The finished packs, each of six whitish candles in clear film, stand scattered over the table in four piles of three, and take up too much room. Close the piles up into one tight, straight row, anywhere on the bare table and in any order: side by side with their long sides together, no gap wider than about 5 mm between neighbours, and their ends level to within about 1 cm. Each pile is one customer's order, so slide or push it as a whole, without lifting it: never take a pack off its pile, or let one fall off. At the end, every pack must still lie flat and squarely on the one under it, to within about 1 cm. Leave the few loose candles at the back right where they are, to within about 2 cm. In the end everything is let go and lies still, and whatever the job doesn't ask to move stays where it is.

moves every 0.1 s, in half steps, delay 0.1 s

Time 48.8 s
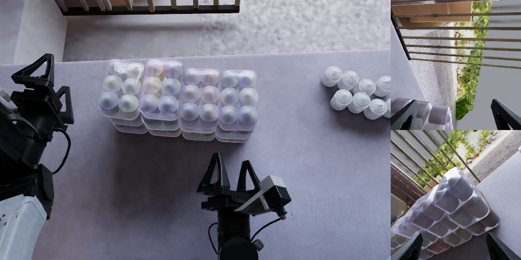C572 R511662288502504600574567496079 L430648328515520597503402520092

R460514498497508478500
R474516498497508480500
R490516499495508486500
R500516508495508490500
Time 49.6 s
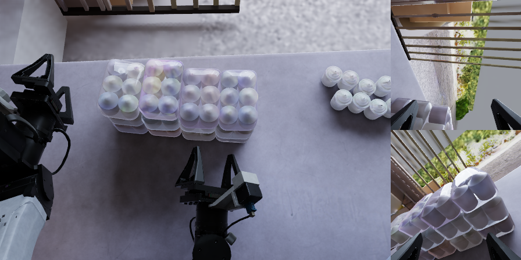C572 R503660291505499600582557497079 L430648328515520597503402520092

R499532516490502493500
R499532512490502493500
R502530508490502495500
R504528504490502495500
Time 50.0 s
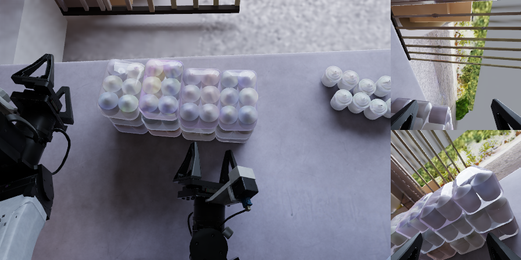C572 R502660293505499600583556497079 L430648328515520597503402520092

R504528502490502495500
R506528502490502495500
R506528502490502495500
R504524502492502498500
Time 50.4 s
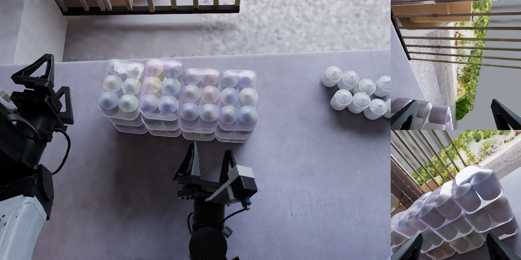C572 R502662293505501600583555495079 L430648328515520597503402520092

R502516500494502498500
R502508500
hold
hold
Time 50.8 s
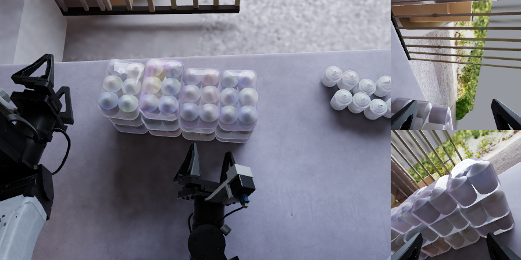C572 R502664293505504600584554494079 L430648328515520597503402520092

hold
hold
R507498510
R515498521502502502500
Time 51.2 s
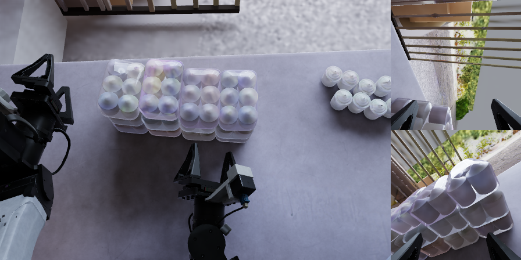C572 R502664293506504600584554493079 L430648328515520597503402520092

R512498531
R510500533
R502502526
R499504522
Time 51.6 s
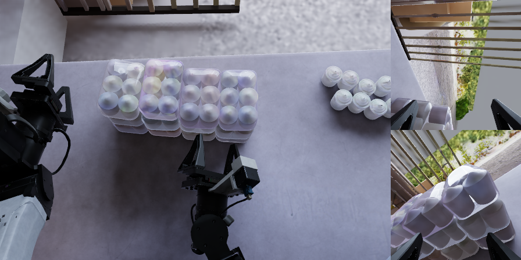C572 R504663297509502600583555492079 L430648328515520597503402520092

R499508518
R499508518498498500500
R501506518
R497504514
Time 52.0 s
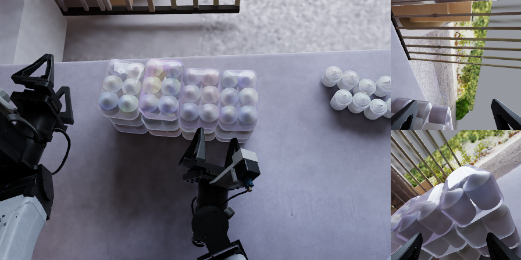C572 R505663301509502600583555491079 L430648328515520597503402520092

R497504512
R493504512500500500500
R493504510
R494504508
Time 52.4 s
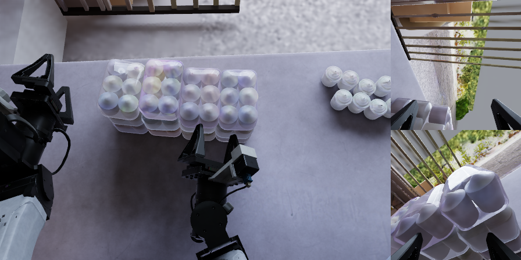C572 R504663302510502600583555491079 L430648328515520597503402520092

R496502504
R496502502
R496502502
R496502502
hold
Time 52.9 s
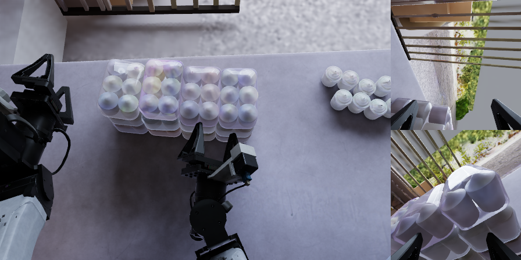C572 R504663303510502599583555491079 L430648328515520597503402520092

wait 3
R497496476
R497488454
R505462424494500492506
R508420404493498486506
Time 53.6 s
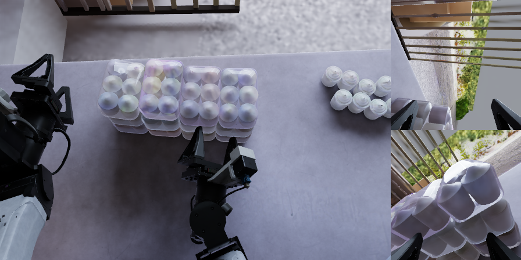C572 R504667298508508599585552489081 L430648328515520597503402520092

R519374411493500480510
R531364426490500471507
R532410442484502469507
R527462450476502468500
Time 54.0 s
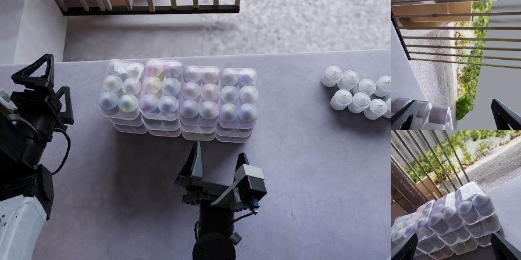C572 R506642287507505600589546491092 L430648328515520597503402520092

R520514465475502474500
R516532475479502481500
R511524481487502487500
R511510485494502494500
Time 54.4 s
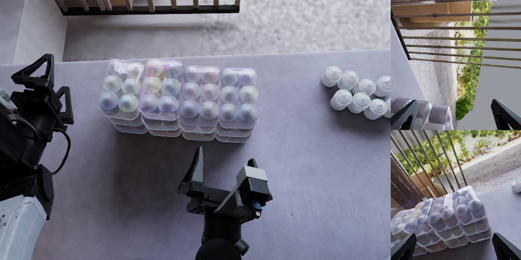C572 R507644284508515599593535487094 L430648328515520597503402520092

R511498487
R509492487
R509488489
R506486492
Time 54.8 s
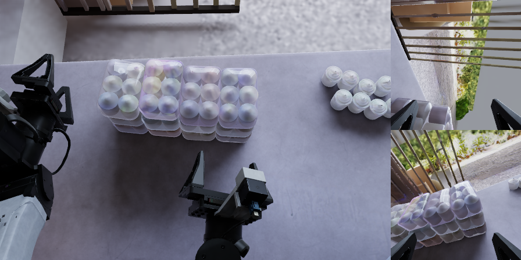C572 R508645283508517598593533487094 L430648328515520597503402520092

R504492496
hold
hold
hold
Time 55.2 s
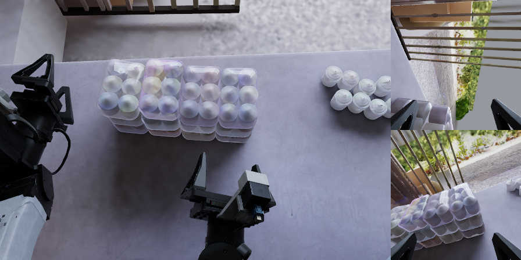C572 R509644282509516598593533486094 L430648328515520597503402520092

R498496502
R498496502
R498496502
hold
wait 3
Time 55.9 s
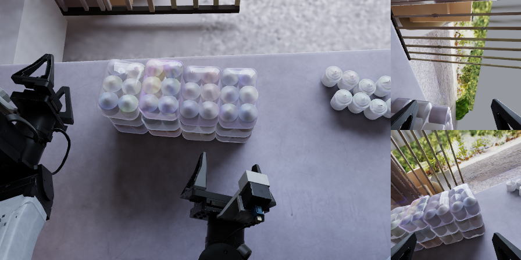C572 R509644282509515598593534486094 L430648328515520597503402520092

hold
hold
hold
hold
